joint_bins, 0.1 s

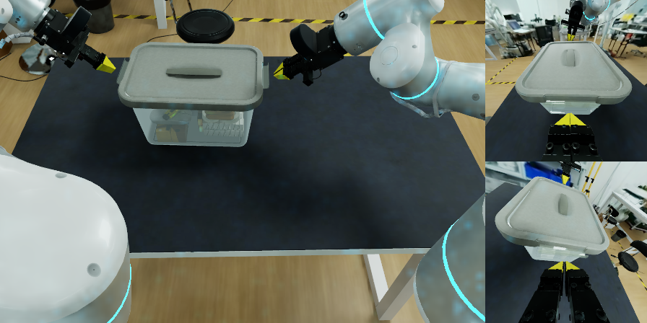R joints -86 57 -25 94 -52 54 8, 860 -68 173, 22 70 -68, 97 -6 26, 0. L joints 101 58 30 62 21 12 23, 886 344 176, -4 -71 -71, -100 6 0, 0. Camera 53 44 795, 65 -2 -76, -2 -100 1

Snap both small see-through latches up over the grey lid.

128 128 128 128 128 128 128 0 128 128 128 128 128 128 128 0
